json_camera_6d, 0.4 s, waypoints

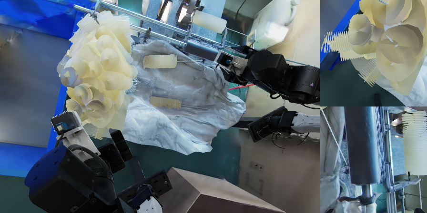R 228 -158 638, -41 -53 74, 39 -84 -38, 68. L -152 81 424, -36 -36 86, 89 -42 20, 95. Camera 754, 20 -5 -98
{"right": {"position": [0.228, -0.158, 0.638], "rotation": [-0.824, -0.135, -0.549, 0.393, -0.835, -0.384], "gripper": 0.068}, "left": {"position": [-0.152, 0.081, 0.424], "rotation": [-0.290, -0.835, -0.467, 0.888, -0.417, 0.195], "gripper": 0.095}}

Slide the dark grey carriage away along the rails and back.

{"right": {"position": [0.201, -0.158, 0.644], "rotation": [-0.854, -0.035, -0.518, 0.320, -0.822, -0.472], "gripper": 0.067}, "left": {"position": [-0.152, 0.081, 0.424], "rotation": [-0.290, -0.835, -0.467, 0.888, -0.417, 0.195], "gripper": 0.095}}
